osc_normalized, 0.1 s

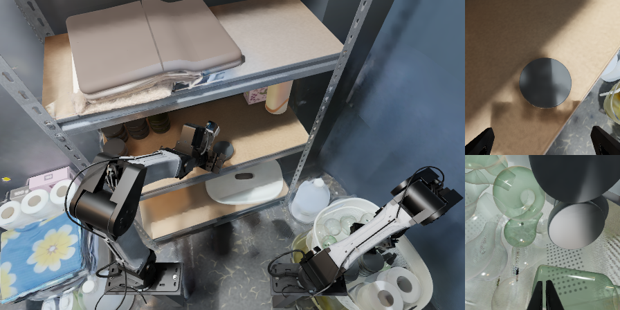R 144 -454 182, 0 18 -98, -100 9 2, 5. L 385 56 419, 58 -34 -74, -49 -87 1, 95. Camera -139 -16 1195, 56 0 -83, 0 -100 0

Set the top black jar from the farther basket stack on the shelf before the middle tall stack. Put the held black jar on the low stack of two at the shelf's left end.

[0.000, 0.000, 0.000, -0.003, -0.003, -0.002, 0.91, 0.000, 0.000, 0.000, 0.005, -0.007, -0.001, -1.00]
